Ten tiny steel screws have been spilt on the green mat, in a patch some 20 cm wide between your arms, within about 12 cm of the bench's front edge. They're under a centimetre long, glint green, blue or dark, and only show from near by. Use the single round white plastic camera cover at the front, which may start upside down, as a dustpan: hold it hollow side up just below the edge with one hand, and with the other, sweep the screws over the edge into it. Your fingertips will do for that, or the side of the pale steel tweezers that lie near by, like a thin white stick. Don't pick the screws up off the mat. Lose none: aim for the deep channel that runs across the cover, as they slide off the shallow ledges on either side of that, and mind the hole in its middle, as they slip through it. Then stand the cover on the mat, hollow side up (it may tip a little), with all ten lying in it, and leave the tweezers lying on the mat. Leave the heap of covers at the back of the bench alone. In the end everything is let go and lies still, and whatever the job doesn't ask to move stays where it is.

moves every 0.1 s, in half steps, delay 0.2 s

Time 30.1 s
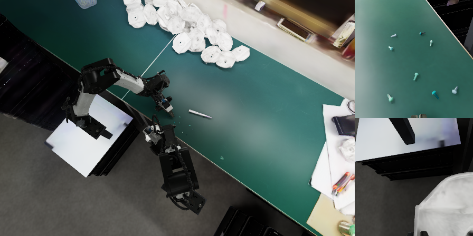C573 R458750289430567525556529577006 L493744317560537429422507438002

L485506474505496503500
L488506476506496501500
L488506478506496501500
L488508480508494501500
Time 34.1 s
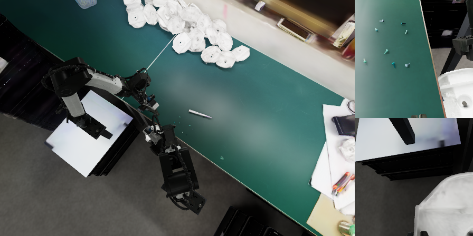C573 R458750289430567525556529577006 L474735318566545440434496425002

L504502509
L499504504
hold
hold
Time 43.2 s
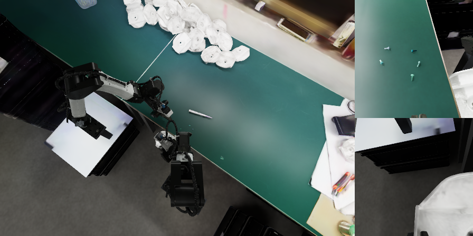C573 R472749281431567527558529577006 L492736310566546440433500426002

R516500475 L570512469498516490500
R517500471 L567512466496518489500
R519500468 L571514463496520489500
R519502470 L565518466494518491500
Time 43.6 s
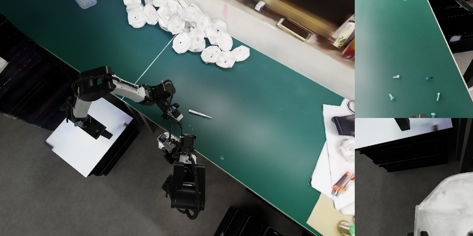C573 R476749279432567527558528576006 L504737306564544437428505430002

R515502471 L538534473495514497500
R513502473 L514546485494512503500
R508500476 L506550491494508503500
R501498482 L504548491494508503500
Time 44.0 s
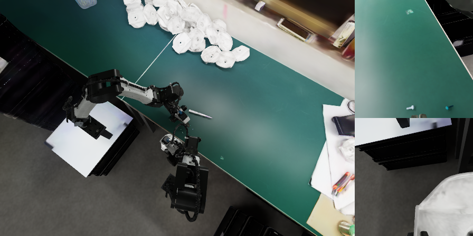C573 R479750277432567528558527577005 L513738303563541434425510435002

R495498485 L501536486494506501500
R496498489 L501526484494506499500
R496498491 L498520480495506497500
R496498491 L493522475494506499500
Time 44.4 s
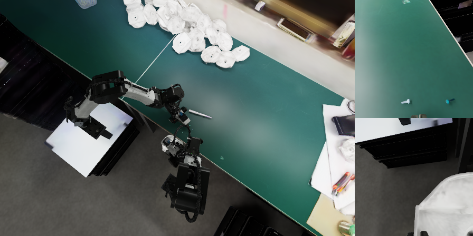C573 R480750275432568527557527577005 L513742303562542433424508435002

R497498492 L486526468494506501500
R497500494 L481524465494506503500
L481520463494504503500
L483512464494502501500
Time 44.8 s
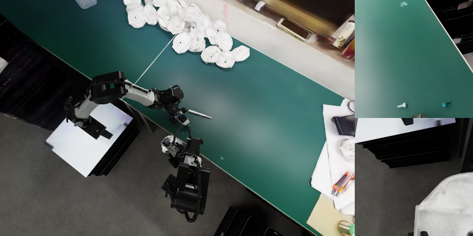C573 R480749274431567526556528578005 L512743301562541433424510436002

L483508464
L481508463495500505500
L479508461497500505500
L481508463497498507500
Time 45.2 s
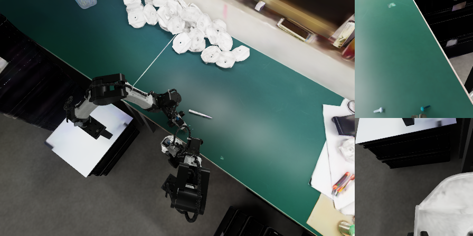C573 R480749274430567526556528578005 L509744297561539431423510437002

L482508467497498505500
L485508470499496504505
L485508472499496504500
L485508474499496506500
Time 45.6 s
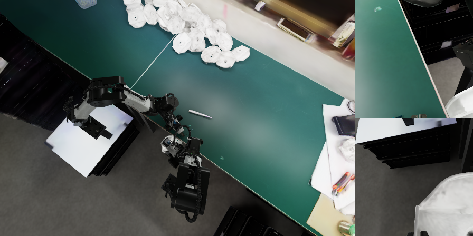C573 R480749274430567526556528578006 L506744292560539430422509438002

L487508474499496506500
L487508474499496504500
L487508474499496504500
L485508472497498505500
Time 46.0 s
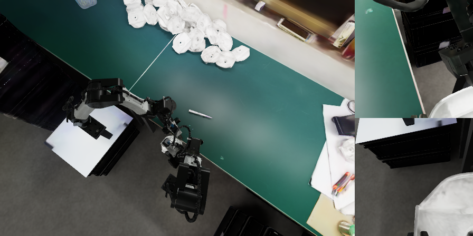C573 R480749274430567526556529578006 L503744288560539430422510438002

L488508476497498507500
L490508479497498507500
L496506487499496504500
L497504492499496504500
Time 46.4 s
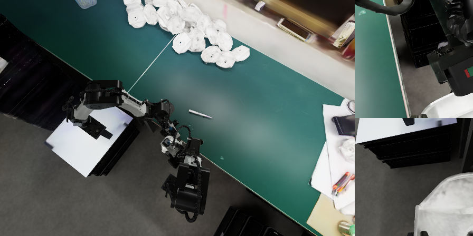C573 R480749274430567526556529578006 L502744285560539430422510438002

L499492494
L499478496499496504500
L499462514499492506500
L495452531497488509500
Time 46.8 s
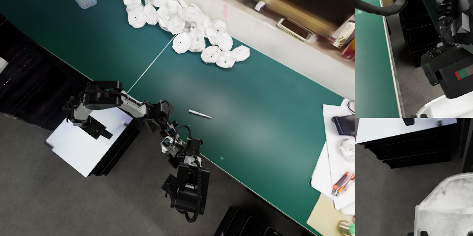C573 R480749274430567526556529578006 L501744284560539430422509438002

L490462557498482513500
L486482572497478517500
L485502576498476521500
L486512559498480521500
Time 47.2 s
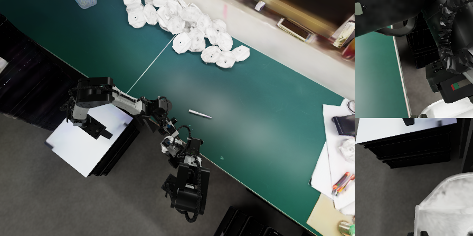C573 R480749274430567526556529578006 L500736288562540432424509436002

L488510545497484517500
L492504536499486514500
L494502534498488511500
L495500529498488511500
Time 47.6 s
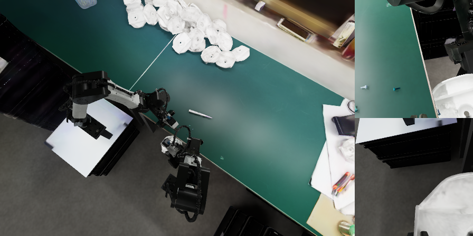C573 R480749274430567525556529578006 L498736297565544438429504429002

L497500527497490509500
L496500525497490509500
L496498525497490507500
L496498525499490506500
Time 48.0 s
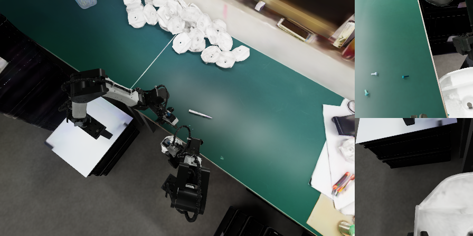C573 R480749274430567525556529578006 L497737301566546440432501427002

L497498519499492506500
L500498512499494506500
L499500508499494504500
L501498508498494502500
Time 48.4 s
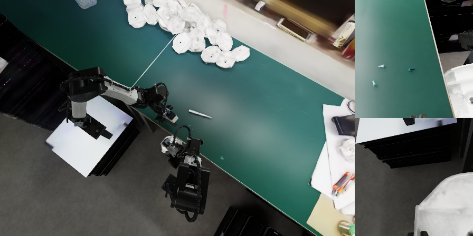C573 R480749274430567525556529578005 L497736304566547442434500425002

L503496508
L503496508
L505494507
L503496506
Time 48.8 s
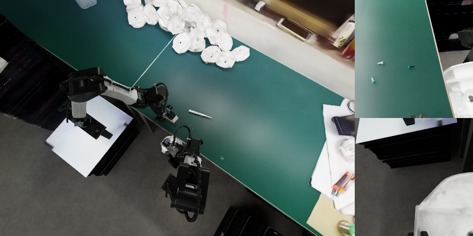C573 R480749274430567525556529578005 L496737304566548442434499425003

L503498504
hold
hold
hold
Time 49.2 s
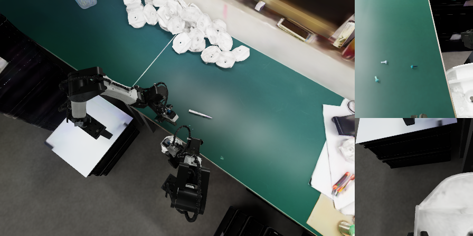C573 R480749274430567525556529578005 L497737305567548443436498423003

R508502497502510498496 L532500498501508496500
R513504494503518495496 L562502495501512492500
R515504495505522495496 L574504495500516490500
R520498509511522492496 L577524488499520492500
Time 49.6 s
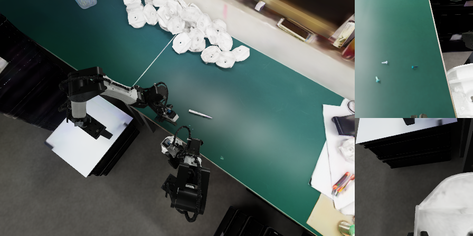C573 R480750272430567526557530576005 L498735305568547443436499423003

R524498518514522489496 L569542477498526498500
R524498518514522489496 L574544472496530499500
R521498517512516490496 L552538472496526499500
R518496519511510492496 L550538471496526499500
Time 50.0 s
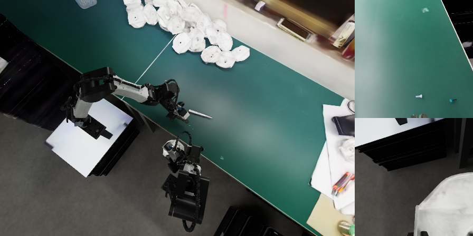C573 R481751269434568533565529570005 L514734307569543441433506426003

R514494522511506492496 L553542466496528499500
R512494520509504494496 L545542468496526501500
R509496517509504494496 L519554468495522505500
R509496517509502494496 L493568471494518509500
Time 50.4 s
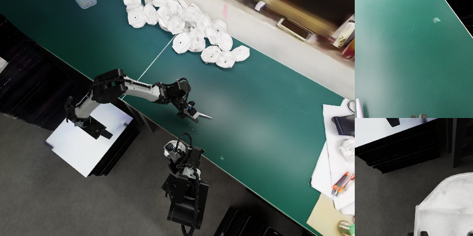C573 R482752270437568537569528567005 L526734308567539437429511431003

R508496513507502495496 L489570473494516509500
R506496511506502497496 L491570475496514509500
R503498508 L491556475495512505500
L493544475496512503500
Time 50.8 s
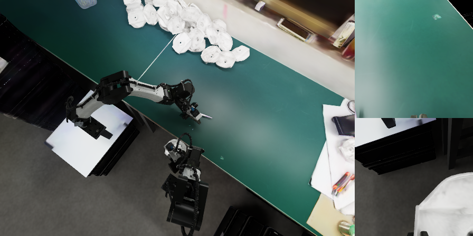C573 R483751271438568540570524567005 L527738307565540435426510433003

L493536473496512503500
L490536469496512503500
L488536466496512503500
L483536460496512503500
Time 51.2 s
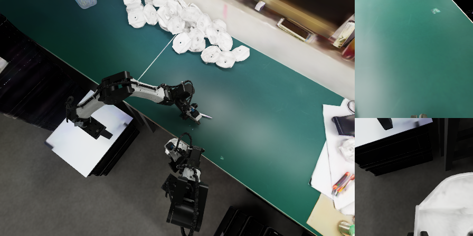C573 R484751272439568541570523567005 L527740307564540435426509433003

L478538455496512503500
L473536452496510503500
L475528452496510503500
L477516451496508501500
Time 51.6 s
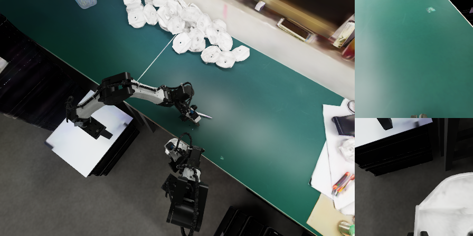C573 R484751272439568541571523567005 L525742305563540434425508434003

L479508453498506500500
L475508450498506502500
L475508450498506502500
L475508452
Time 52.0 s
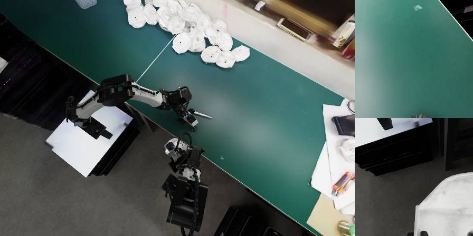C573 R484751272439568541571523567005 L522744300562539432424508435003

L476508458
L478508457
L478508457
L478508457
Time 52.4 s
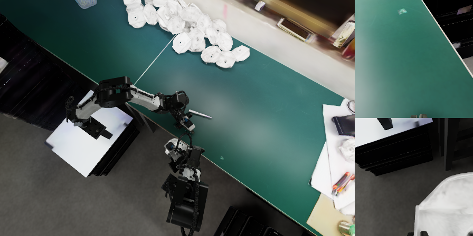C573 R484751272439568541570523567005 L518744295561539431423508437003

L478508457
L478508459
L479508461
L479508461
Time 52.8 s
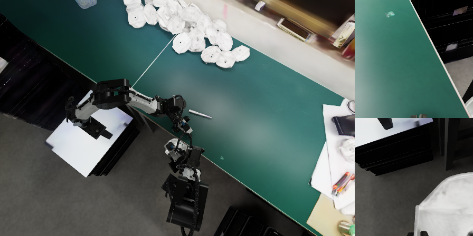C573 R484751272439568541570523567005 L515744290561539431423508437003

L481508463
L481508463
L481508463
L481508465
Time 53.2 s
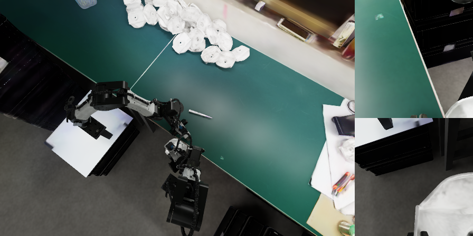C573 R484751272439568541570523567005 L513744286561539431423508437003

L481508465
L481508465
L485508470
L488508476
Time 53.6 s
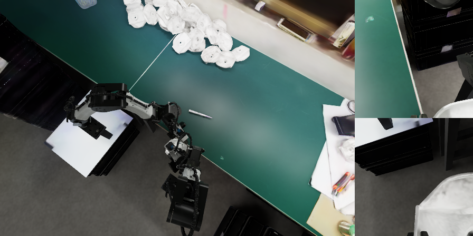C573 R484751272439568541570523567005 L510744282561539431423508437003

L491506483
L493506485
L493494485
L493480485
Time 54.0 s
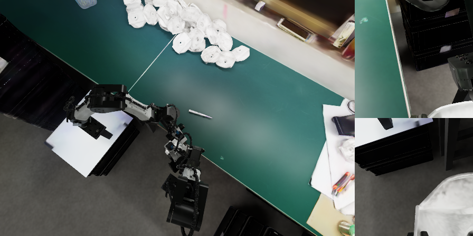C573 R484751272439568541570523567005 L509744281561539431423508437003

L486464502501498504500
L479452518501496506500
L467464544500492510500
L461482564501488514500
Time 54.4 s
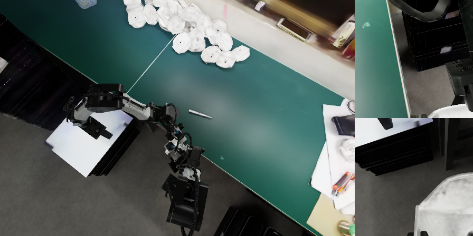C573 R484751272439568541570523567005 L508740281561539431423508436003

L460502570499486516500
L457510565499488518500
L459508552499492516500
L461502546501494514500
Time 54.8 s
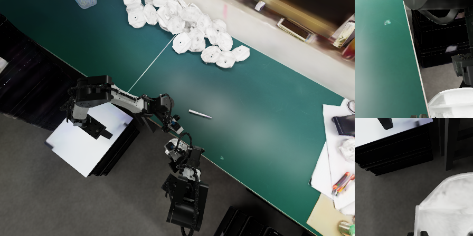C573 R484751272439568541570523567005 L504734291566541437429506430003

L468500536500496510500
L470502526500500510500
L473506517499502508500
L474506513499502508500
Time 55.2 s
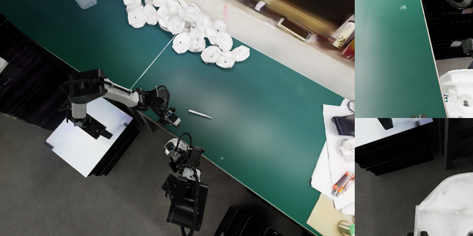C573 R484751272439568541570523567005 L500733301568544442434502425003

L475506509499504506500
L479504506499504506500
L481504506499504504500
L480504504499504504500
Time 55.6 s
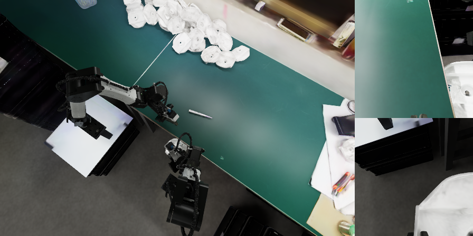C573 R484751272439568541570523567005 L498733305569546444437501423003

L480504504499504506500
L484502499499506504500
L485502495499508504500
L488504492498508502500
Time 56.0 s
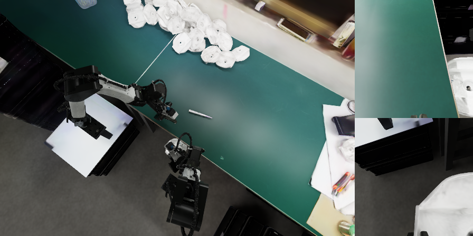C573 R484751272439568541570523567005 L497733307569547445438500421003

L488506490498508502500
L490504490498508502500
L490504490498508502500
L492502489498508500500
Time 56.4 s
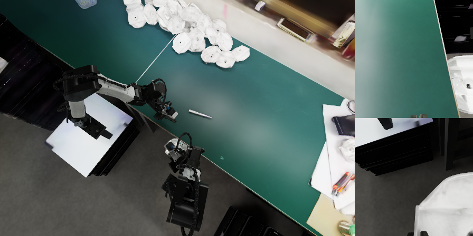C573 R484751272439568541570523567005 L496733308569548446438499421003

L494500491498506500500
L497500494
hold
hold
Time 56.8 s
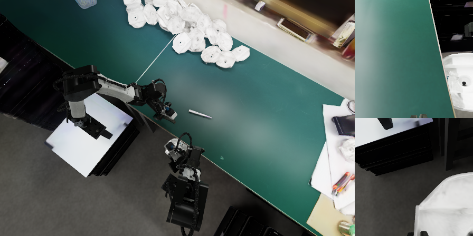C573 R484751272439568541570523567005 L495733307567548444436499423003

hold
hold
hold
R498498486498492500496
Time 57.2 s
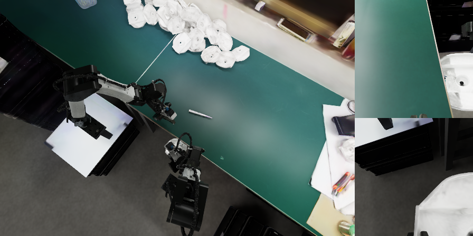C573 R484751272439568541570523567005 L495733306567548443435498424003

R493496475496486503496
R489492461494482503496
R486488458493476505496
R487480460495474507496
R487474462497474509496
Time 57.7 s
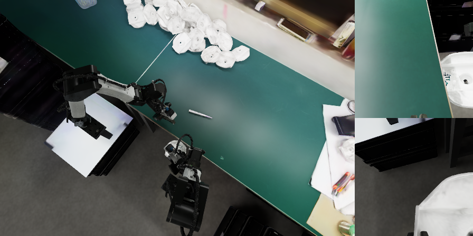C573 R483752268437569536567525569005 L495733306567548443435498424003

R489456473499480506496
R491438481499484506496
R492414487499490506496
R492400489495494507496
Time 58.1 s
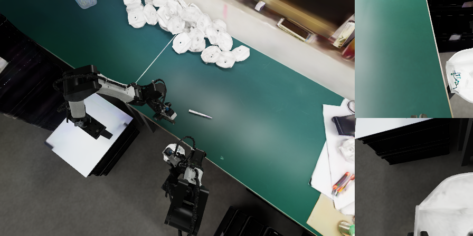C573 R482749263433568529560527575005 L495733306567548443435498424003

R491392485491496508496
R490390479487496508496
R513412492487496508496
R536434508491498506496
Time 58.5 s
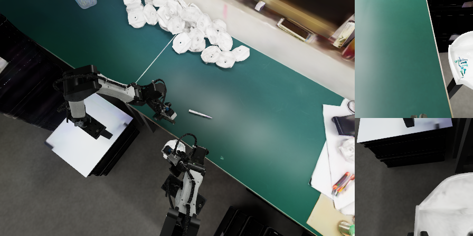C573 R483735265433568531558522578005 L495733306567548443435498424003

R529460505493498505496
R533482512496492503496
R542492521502490500496
R545492526504494499496
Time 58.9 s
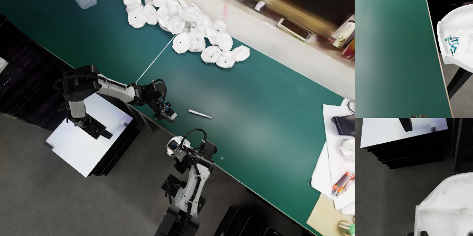C573 R488728268433568530560526576005 L495733306567548443435498424003

R555494533506492497496
R559496536509492492496
R555496533507492493496
R557500534507492493496
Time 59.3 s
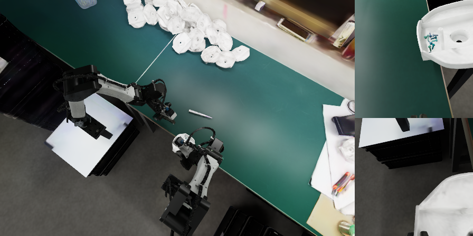C573 R496728273432567530559526576005 L495733306567548443435498424003

R562502538507492493496
R557502534505494493496
R557502534505494493496
R552502531505494493496
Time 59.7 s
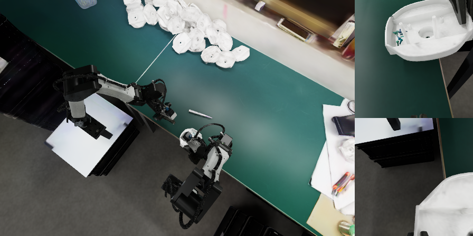C573 R505730279432567531559523578005 L495733306567548443435498424003

R550502528503496495496
R542506521505496493496
R533508516506496491496
R527508513506496491496
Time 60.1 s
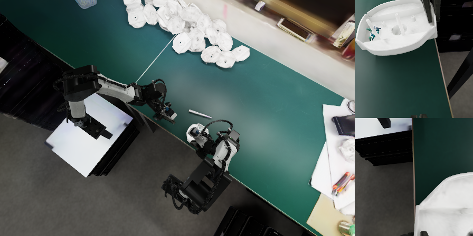C573 R513732285434567533559519578005 L495733306567548443435498424003

R522512510510496490496
R518514507510496488496
R513516502512496488496
R503518495508498490496
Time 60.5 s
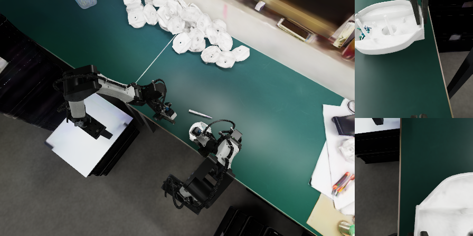C573 R516734287436568536559513580005 L495733306567548443435498424003

R501518492505498495496
R501516496505498495496
R504510497503498495496
R499508494
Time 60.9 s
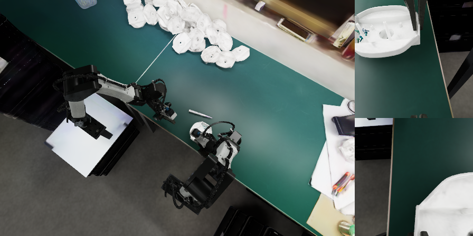C573 R517737288439569539559506580005 L495733306567548443435499424003

R499504492
R499504492
R497502492
R499502492
R499502492
R497502492
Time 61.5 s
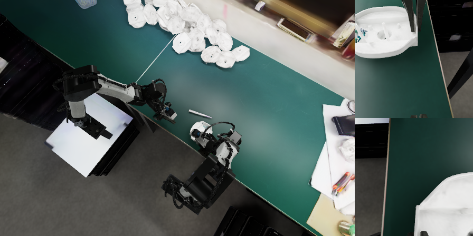C573 R517738288440569540559504581005 L495733306567548443435499424003

R497502492
R497502492
R497502494
R497502494
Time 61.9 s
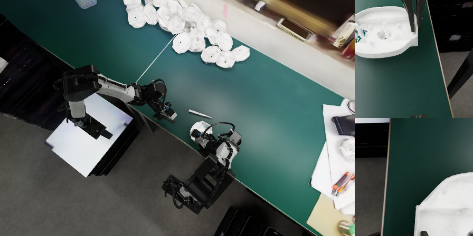C573 R517738288440569541558503581005 L495733306567548443435499424003

R497502494
R497502494
R497502494
R497502494
R497502494
R499504496
R499506496
R499506496
R499506496498500500516
R499506496498500500516
R500506498498500500512
R503500506
R503496508
